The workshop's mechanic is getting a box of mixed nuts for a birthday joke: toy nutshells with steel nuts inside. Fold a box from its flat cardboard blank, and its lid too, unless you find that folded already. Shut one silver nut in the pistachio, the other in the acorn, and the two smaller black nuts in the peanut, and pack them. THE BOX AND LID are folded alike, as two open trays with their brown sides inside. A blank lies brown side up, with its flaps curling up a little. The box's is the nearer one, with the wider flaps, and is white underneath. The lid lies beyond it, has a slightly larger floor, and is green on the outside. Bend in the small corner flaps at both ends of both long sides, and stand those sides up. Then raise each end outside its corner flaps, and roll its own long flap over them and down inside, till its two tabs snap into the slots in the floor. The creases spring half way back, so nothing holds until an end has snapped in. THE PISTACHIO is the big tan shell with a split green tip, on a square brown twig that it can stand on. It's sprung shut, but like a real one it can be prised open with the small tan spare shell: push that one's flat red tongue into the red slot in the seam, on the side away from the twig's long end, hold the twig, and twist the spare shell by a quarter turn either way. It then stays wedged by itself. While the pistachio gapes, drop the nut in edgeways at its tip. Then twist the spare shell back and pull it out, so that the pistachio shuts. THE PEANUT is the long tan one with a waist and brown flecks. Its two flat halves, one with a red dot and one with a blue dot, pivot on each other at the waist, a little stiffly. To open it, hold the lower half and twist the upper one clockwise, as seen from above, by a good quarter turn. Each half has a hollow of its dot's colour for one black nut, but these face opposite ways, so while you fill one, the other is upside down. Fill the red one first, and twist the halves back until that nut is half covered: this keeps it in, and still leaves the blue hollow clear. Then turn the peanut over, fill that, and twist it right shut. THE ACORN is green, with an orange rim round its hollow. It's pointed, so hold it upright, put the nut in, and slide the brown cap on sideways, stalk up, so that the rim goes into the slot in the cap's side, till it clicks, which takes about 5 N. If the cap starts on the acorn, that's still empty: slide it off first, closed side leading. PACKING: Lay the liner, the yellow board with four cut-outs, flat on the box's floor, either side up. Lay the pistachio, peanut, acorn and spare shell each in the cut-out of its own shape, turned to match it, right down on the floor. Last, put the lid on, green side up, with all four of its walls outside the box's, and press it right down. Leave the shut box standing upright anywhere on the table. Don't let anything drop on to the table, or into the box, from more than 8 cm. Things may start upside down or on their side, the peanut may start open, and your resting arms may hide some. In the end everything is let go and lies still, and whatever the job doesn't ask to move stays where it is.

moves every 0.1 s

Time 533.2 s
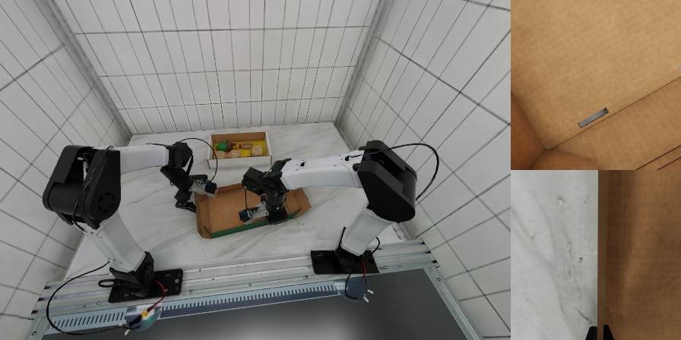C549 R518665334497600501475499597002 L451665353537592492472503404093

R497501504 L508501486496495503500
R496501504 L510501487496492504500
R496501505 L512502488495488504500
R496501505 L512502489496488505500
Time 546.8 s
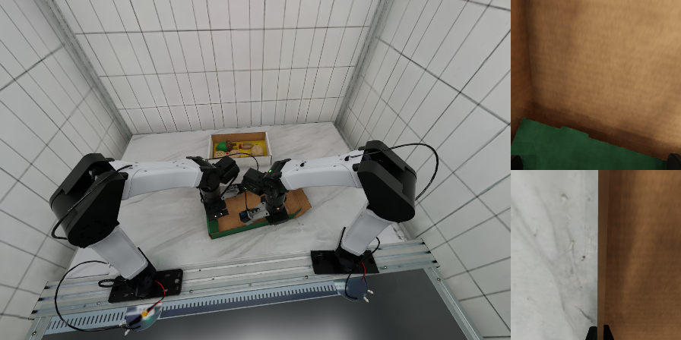C549 R519665333498600501475499597002 L461663349489597522536524410093

R495501505 L492497504507493502500
R495501505 L492494505505494502500
R495501505 L492494504504496502500
R495501505501499502499 L492494503503496502500
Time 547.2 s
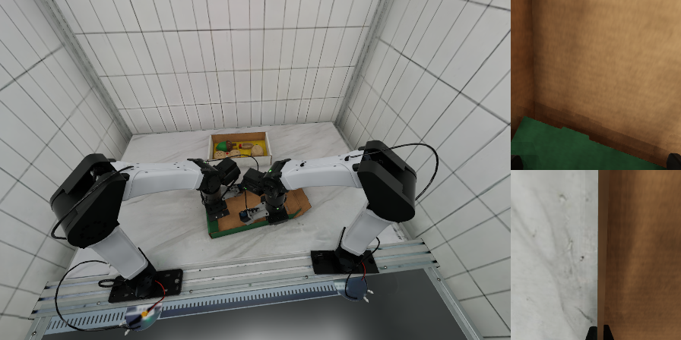C549 R519665333498600501475499597002 L460664350489596524539527412093

R496501504501498502499 L492494502503497502500
R496501504501498502499 L492494502503497502500
R496501504501498502499 L492494502503497502500
R496501504501498502499 L492494502502497502500
R496501504501498502499 L492494502502497502500
R496501504501498502499 L492494501502498502500
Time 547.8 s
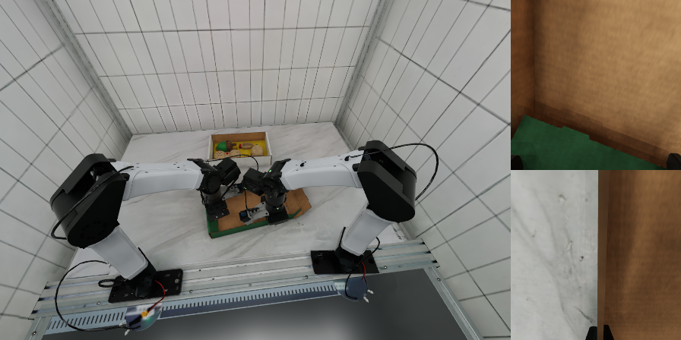C549 R519665334498600501475498597002 L460664350489596525540527412093

R496501504501498502499 L493494501502498502500
R496501504501498502499 L493494501502498502500
R496501504501498502499 L493494501502498502500
R496501504501498502499 L493494501502498502500
R496501504501498502499 L490492500503498502500
R496501504501498502499 L488491499503498503500
R496501504501497502499 L487491497503497503500
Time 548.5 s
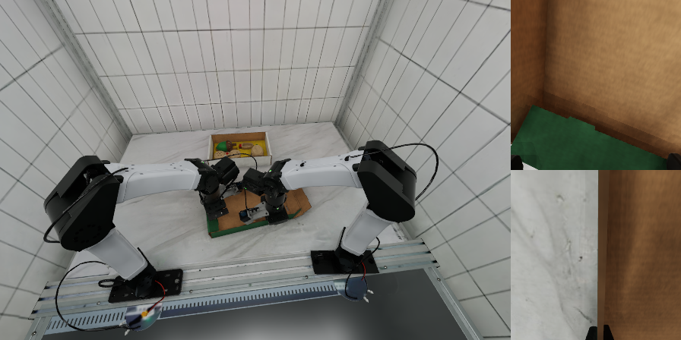C549 R519665334498600501476498597002 L459661350488595528541530414093

R496501504501497502499 L487493496502496504500
R496501504501497502499 L487497494500490503500
R496501504501497502499 L486499492499485503500
R496501504501497502499 L486501491498480502500
